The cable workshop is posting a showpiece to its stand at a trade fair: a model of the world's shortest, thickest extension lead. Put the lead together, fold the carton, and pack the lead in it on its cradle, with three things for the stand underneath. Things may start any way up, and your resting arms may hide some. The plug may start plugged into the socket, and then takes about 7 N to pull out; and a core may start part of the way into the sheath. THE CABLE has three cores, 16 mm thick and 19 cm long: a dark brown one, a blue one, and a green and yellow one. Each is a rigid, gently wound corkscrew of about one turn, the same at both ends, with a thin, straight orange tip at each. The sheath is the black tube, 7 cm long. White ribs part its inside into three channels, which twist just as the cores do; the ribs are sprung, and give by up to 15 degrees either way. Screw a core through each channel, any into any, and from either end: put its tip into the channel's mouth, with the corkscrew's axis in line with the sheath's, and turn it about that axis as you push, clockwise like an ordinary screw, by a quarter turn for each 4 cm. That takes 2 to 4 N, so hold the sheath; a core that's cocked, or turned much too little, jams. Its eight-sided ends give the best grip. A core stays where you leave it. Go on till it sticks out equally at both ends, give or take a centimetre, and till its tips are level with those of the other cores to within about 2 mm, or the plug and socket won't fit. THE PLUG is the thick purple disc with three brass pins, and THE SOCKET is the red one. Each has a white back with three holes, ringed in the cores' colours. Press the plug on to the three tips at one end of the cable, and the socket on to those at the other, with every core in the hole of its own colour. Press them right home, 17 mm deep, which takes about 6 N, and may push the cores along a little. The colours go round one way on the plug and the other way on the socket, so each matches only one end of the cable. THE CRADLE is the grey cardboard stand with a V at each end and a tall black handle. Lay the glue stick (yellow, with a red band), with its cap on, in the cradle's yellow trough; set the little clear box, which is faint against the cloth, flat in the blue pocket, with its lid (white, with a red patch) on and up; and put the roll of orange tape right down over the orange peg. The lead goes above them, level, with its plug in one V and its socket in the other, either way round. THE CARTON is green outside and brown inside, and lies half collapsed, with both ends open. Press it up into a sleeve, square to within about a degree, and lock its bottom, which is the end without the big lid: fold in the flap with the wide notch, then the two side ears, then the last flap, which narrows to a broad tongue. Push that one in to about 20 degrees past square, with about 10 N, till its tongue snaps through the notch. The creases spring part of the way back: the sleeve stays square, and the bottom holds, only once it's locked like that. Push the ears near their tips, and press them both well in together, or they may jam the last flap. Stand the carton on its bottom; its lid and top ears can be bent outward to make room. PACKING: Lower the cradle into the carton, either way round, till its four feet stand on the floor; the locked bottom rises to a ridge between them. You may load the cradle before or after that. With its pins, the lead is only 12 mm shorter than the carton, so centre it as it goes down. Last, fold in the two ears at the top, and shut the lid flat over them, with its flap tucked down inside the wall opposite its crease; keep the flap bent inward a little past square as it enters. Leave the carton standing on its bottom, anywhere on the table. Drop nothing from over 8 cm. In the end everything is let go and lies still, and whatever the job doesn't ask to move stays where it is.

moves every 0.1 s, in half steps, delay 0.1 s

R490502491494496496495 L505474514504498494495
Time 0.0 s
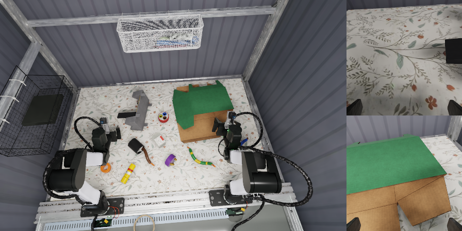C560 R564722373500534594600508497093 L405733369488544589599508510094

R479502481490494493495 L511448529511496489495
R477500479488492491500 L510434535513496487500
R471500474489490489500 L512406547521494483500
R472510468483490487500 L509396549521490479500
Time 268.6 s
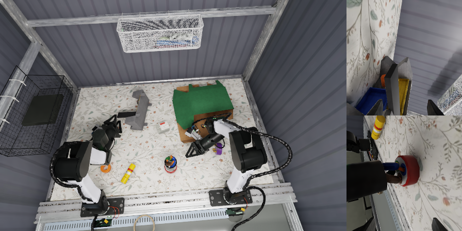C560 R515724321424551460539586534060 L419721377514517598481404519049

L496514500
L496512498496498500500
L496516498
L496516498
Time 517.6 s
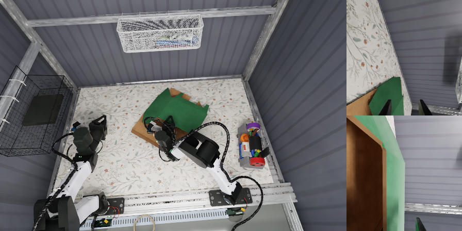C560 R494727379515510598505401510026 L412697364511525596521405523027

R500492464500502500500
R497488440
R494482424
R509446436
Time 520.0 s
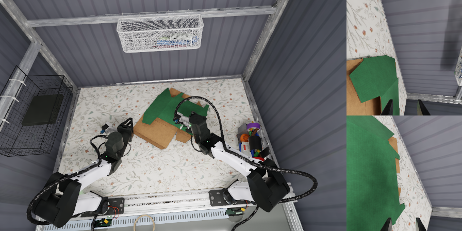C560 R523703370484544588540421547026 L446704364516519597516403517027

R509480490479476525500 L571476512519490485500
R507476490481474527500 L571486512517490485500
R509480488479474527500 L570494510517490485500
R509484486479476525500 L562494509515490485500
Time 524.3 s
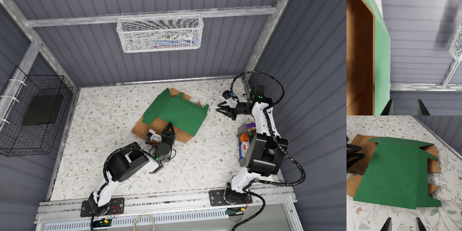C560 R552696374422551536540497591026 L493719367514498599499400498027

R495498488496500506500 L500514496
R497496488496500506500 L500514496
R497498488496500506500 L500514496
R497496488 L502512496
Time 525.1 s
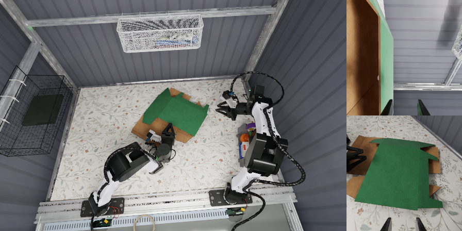C560 R551697374421550536540498592026 L493721367514499599501400499027

R497496490
R497496490
R498496492
R498496492
R498496492
R498496492
R498496492
R498496492
R498496492
R498496494
R498496496
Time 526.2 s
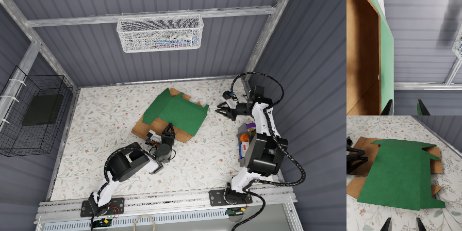C560 R551697373421550535540500592026 L493721366515499599501400499027

R500496498
hold
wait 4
L502508506500500496511
L503516510502500494511
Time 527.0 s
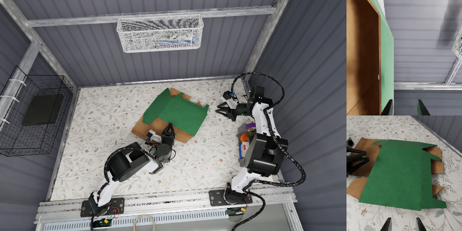C560 R551696372420550535540500592026 L493721366515499599501400499031

L505524524500502494506
L508518536502502494500
L511502549502502494500
L507494554502500494500
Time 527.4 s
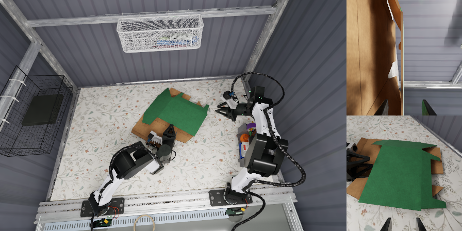C560 R551696372420550535540500592026 L495728369517501599503400501037

L506492544
L506496538
L506498534
L506498534
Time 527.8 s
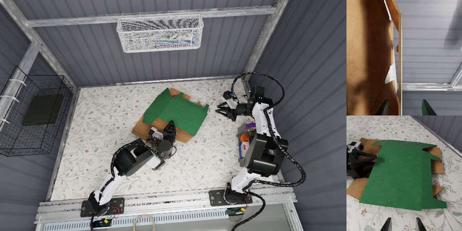C560 R551696372420550535540500592026 L495728374517500599502400500037

L502496532
L503494528
L501496528
L501494524
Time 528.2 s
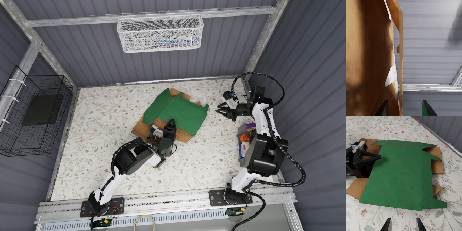C560 R551696372420550535540500592026 L496728377517501599502400500037

L499494520
L495492512500496496500
L494488508500496496500
L494488508500496496500
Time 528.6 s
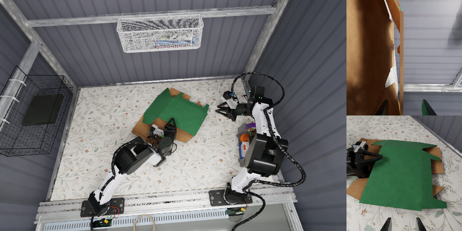C560 R551696372420550535540500592026 L496728377517501598502400500037

L494488508500494496500
L494488508500494496500
L494488508
L496488508
L496488508
L496486508
L496486508
L496486506
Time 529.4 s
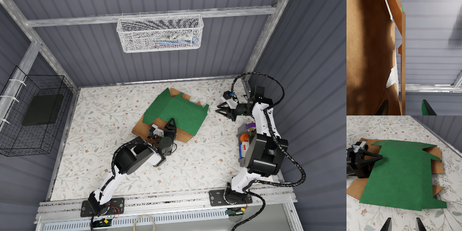C560 R551696372420550535540500592026 L496728377517501599503400501037

L496486506
L496484506
L496484506
L496484506
L496484506502498496463
L496486506502498496463
L496486506502498496485
L498484506
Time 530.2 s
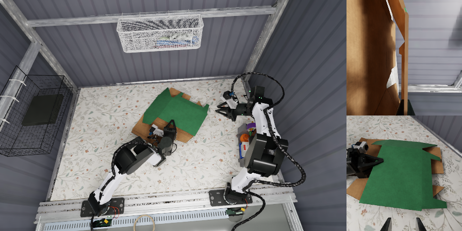C560 R551696372420550535540500592026 L496728377517502599503400501002

L496484506
L498484506
L498484506
L498484506
L498484506
L498484506
L498484506
L498484506
L498486506
L498486506
L498486506
L500486504
L500486504
L500486502
L500486502
L500486502
L500486502
L502486502
R500500500500500500475 L500468502
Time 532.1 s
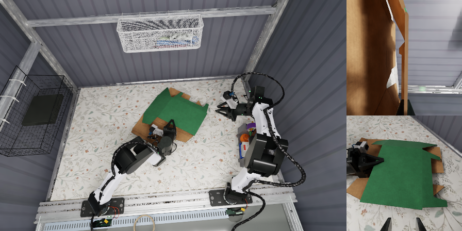C560 R551696372420550535540500592026 L495729378516502599502400501002

R500500500500500500475 L498452500
R500500500500500500491 L489430513495504490499
L481414525487510481499
L479430525485512481499
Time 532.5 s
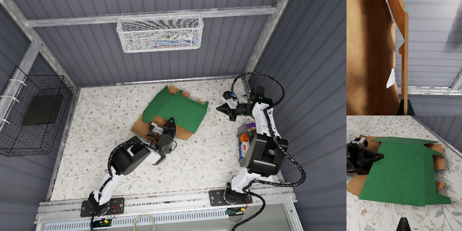C560 R551696372420550535540500592000 L494719381516502599498400503002

L475446525479518479499
L479468521471524478499
L487486513471526480499
L487470513473528479499
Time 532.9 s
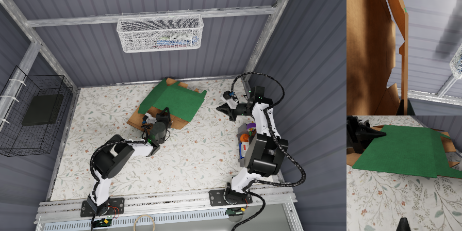C560 R551696372420550535540500592000 L487708387520508598487402511003

L491456512475530475499
L493450512477530475499
L487434515477532471499
L485422517478536469499
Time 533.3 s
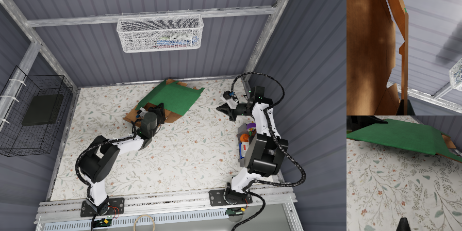C560 R551696372420550535540500592000 L481702391530517594478406525003

L496438508481532475499
L496440504481536477499
L498442500477542477499
L494442500473548477499
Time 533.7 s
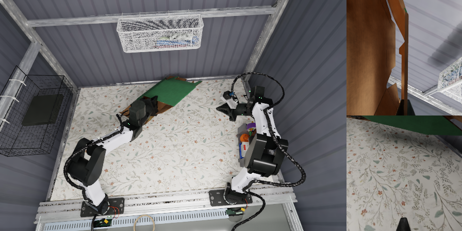C560 R551696372420550535540500592000 L476694395543524587472412538002

L484434503473550477499
R481504513502494498500 L488440497471552476499
R462510528504490496500 L498456492467556478499
R440520541504484496500 L507478486463558480499
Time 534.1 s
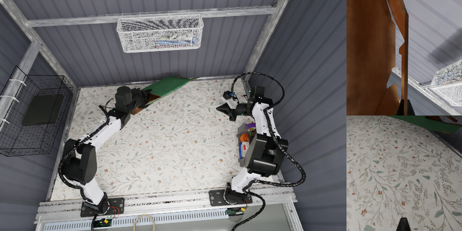C560 R550696373420549535539499592000 L467683399559528576471420552002

R425536548502480496500 L511504487459556484499
R442542541498484498500 L517536485463546488499
R458540534496490496500 L515554481457544488499
R468532530498494496500 L513552479453546486499
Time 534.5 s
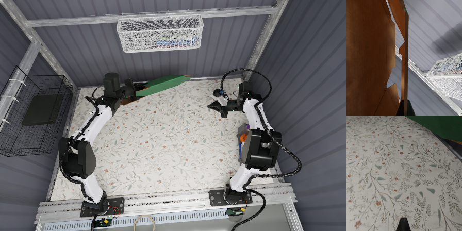C560 R540699377417549526529498596000 L465679400574532559476430568002

R479522525 L509536482451544481499
R485522519 L503532478449542479499
R493524516 L508540466443540479499
R497522514 L514548461439538479499
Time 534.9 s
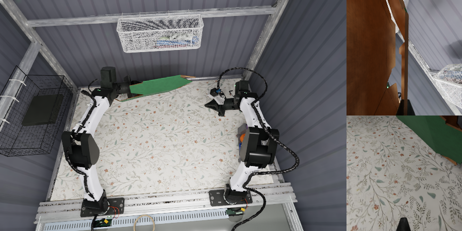C560 R538699379416548526528497596000 L463679401584536542483445582002

R497522514 L518556455433534476499
R495524514 L517560451431532476499
R495524514 L516562453437526479499
R497524514 L514558457447520479499
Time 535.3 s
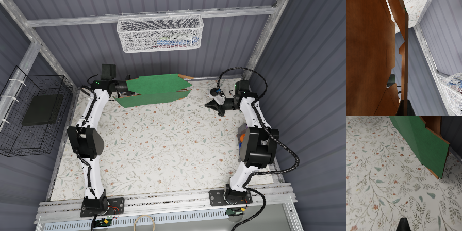C560 R538699379416548526528496596000 L464684399589538524490465593002

R497524512 L514550459457516482499
R495524512496500496500 L514542467469514484499
R495524512496500496500 L513542475475512485499
R495524512 L511548481479510487499
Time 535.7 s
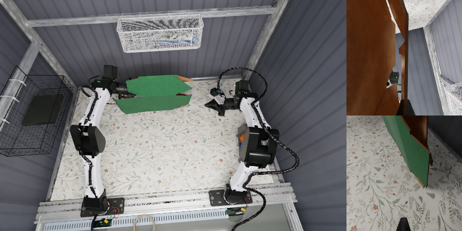C560 R538699379416548526528496596000 L464686396591538518492474596002

R495524512496500496500 L511548483479510487499
R495524512496500496500 L511538485481508487499
R496524506494500498500 L511526487483508489499
R496524500492500498500 L513524485483508489499
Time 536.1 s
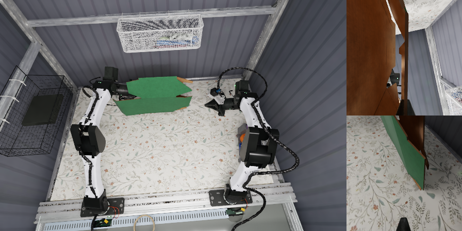C560 R538699379416548526528496596000 L464689396591538517492476597002

R496524500492500498500 L513522483481508489499
R496524500492500498500 L513522483481508489499
R496524500492498498500 L513522483481508489499
R496524500492498498500 L513522485483508489499
R496522500494500498500 L513522485483508489499
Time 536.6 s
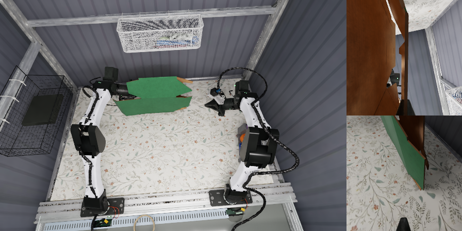C560 R538699379416549526528498596000 L464689396591538517492476597002

R496520502 L513522485483508489499
R496518502 L513522485483508489499
R496518502 L513522485483508489499
R496518502 L513522485483508489499
R496518502 L513520485482506491499
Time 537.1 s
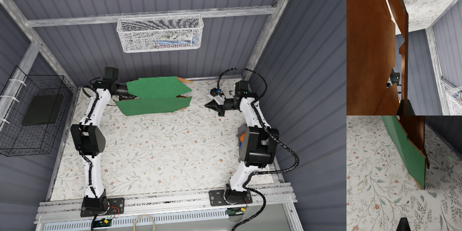C560 R538699379416549525528498596000 L465690395591538515493478597002

R498518502 L511516489486506491499
R498518502 L509508490492504494499
R500516502 L506502492494502496499
R502516502 L506502492494502496499
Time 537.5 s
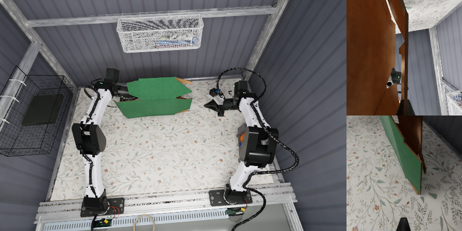C560 R537700379416548525528498596000 L465691395592536513494481598002

R502516502 L506502492494502496499
R502514502 L506504492494502496499
R502514500 L506504492494502498499
R502514500 L506504492494502498499
R502514500 L506504492494502498499
R502514500 L506504494494502498499
R502514502 L506504494496502498499
R502512502 L504502494
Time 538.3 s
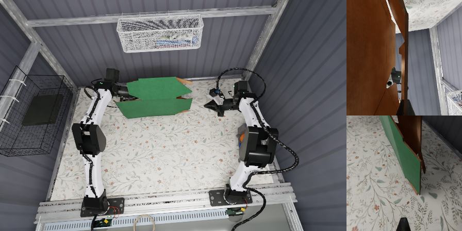C560 R537700379416549525528498596000 L465692394592536513494482598002

R502510502 L504502496
R502506500 L504502496
L504502496
L504502496
L504502496
L502502496
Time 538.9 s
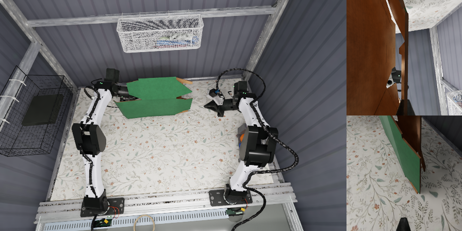C560 R537701379417549525528499596000 L465691394592536513494482598002

L500504498
L500504498
L502504498
L502506498
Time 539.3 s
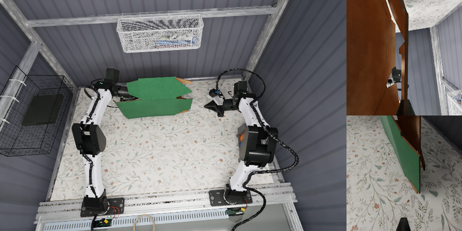C560 R537701379417550525528499596000 L465691394593536512494483598002

L500506498
L500504498
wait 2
L500512500
L500520502
L499530514506500500499
L499534528514498503499
L496546538518498505499
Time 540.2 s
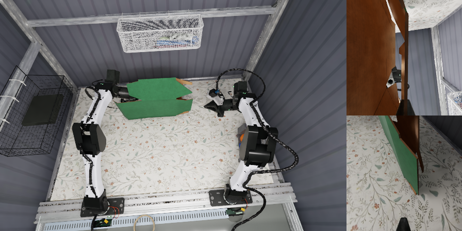C560 R537701379417550525528499596000 L465693395593535512494482598002

L496558544518498505499
L493568548514498507499
L493574548512498509499
L494576546508496508499
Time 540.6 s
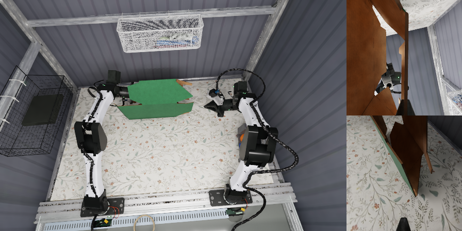C560 R537701379417550525528499596000 L466698400593533514494474596002

L492578542504496508499
L492580536501494510499
L490584532499494510499
L491588526499494512499
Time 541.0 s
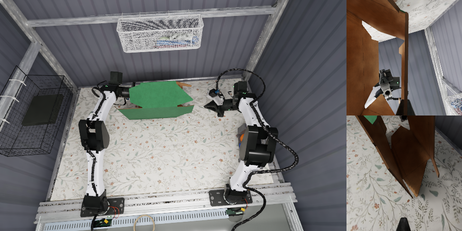C560 R537701379417550525528499596000 L466704405593532516495470595002

L489592521501494512499
L487598519501492514499
L487602517501492514499
L487604519505492514499
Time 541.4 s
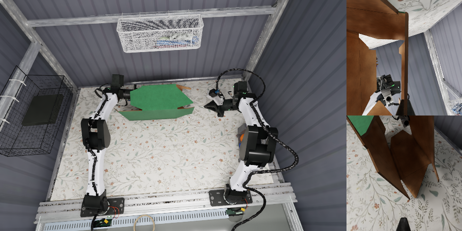C560 R537701379417550525528499596000 L466711406593532516495468594002

L485604519507492516499
L485600513515492517499
L485592509523492515499
L488584505531490516499
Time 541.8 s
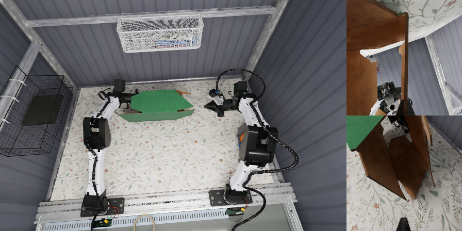C560 R537702379417550525528499596000 L466722406593532517496462592002

L488570503533490516499
L488566505535486518499
L486564507537486518499
L488556507539486518499
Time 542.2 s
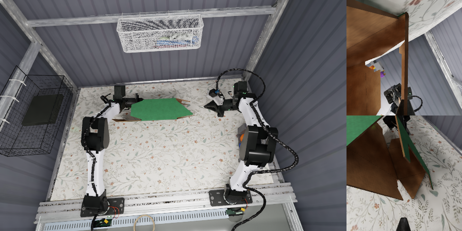C560 R537702379417550525528499596000 L466724403594527522496446584002

L488548507537486518499
L488538507537486518499
L488530507537484516499
L488522507537484516499
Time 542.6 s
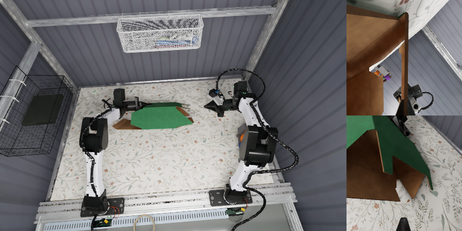C560 R537702379417550525528499596000 L466725401594524526497432573002

L487512509539484514499
L487504509539484514499
L489496509543484512499
L492486508545484512499
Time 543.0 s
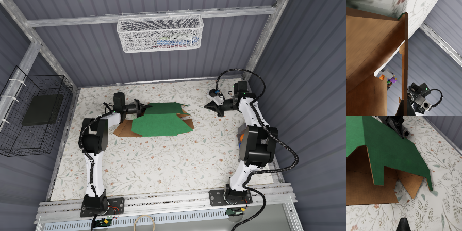C560 R537702379417550525528499596000 L466727398593521530498421562002

L492480508550486511499
L490474507550486511499
L489470509552486509499
L492468508552486509499
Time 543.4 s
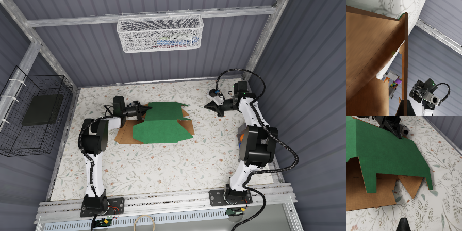C560 R537702379417550525528499596000 L466727396593516533499412547002

L492468506554486509499
L492466506554486509499
L492466508552486507499
L491468512544486506499
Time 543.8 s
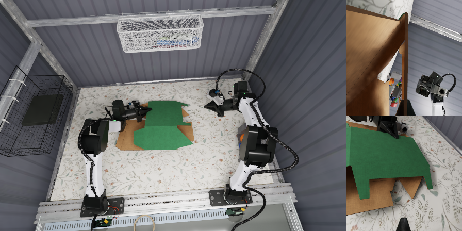C560 R537702379417550525528499596000 L466725393593511535500405531002

L491468512544484506499
L491468510544484506499
L491470512542484506499
L491470514536484506499
